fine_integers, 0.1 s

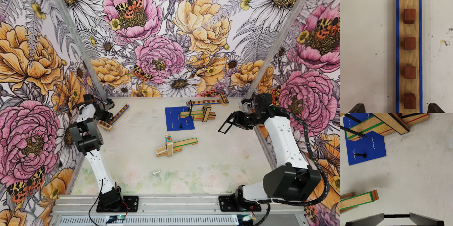R 336 -282 237, 45 38 -81, -6 -89 -45, 47. L 515 465 54, 43 -20 -88, -45 -89 -2, 57. Camera -124 54 866, 64 -1 -77, -1 -100 1
33628,-28155,23676,-26249,2303,-6055,4693,51466,46547,5422,28743,-6961,7316,5725

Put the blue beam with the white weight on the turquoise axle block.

33606,-28189,23700,-26251,2307,-6075,148,51428,45534,5612,28262,-6789,7219,5788
